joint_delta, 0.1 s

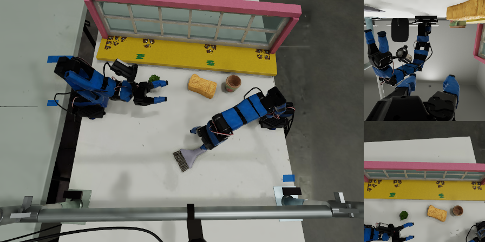R joints -26 29 -29 78 -83, -135 -67 71, -11 19 -98, -83 -56 -2, 51. L joints 1 -12 74 -61 93, 1 63 129, -3 -100 -2, 100 -3 0, 49. Camera -279 -3 668, 33 0 -94, 6 -100 2

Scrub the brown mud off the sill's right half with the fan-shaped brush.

R462612365544420497 L502497495505502499
